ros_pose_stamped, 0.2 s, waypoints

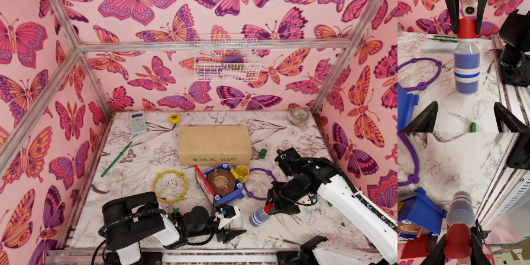R 137 -168 155, -8 37 -93, -99 -10 5, 28. L 117 -72 89, 19 -95 -23, -98 -20 1, 70. Camera -128 62 880, 64 1 -77, 0 -100 -1
right_pose: {position: {x: 0.1371, y: -0.1678, z: 0.1551}, orientation: {x: -0.725, y: 0.662, z: 0.157, w: 0.112}}
right_gripper: {position: 0.0283}
left_pose: {position: {x: 0.1175, y: -0.0722, z: 0.0888}, orientation: {x: 0.611, y: -0.491, z: 0.478, w: 0.396}}
left_gripper: {position: 0.0698}

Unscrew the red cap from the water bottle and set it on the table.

right_pose: {position: {x: 0.1380, y: -0.1678, z: 0.1562}, orientation: {x: -0.725, y: 0.661, z: 0.155, w: 0.113}}
right_gripper: {position: 0.0000}
left_pose: {position: {x: 0.1175, y: -0.0741, z: 0.0946}, orientation: {x: 0.604, y: -0.488, z: 0.487, w: 0.399}}
left_gripper: {position: 0.0699}
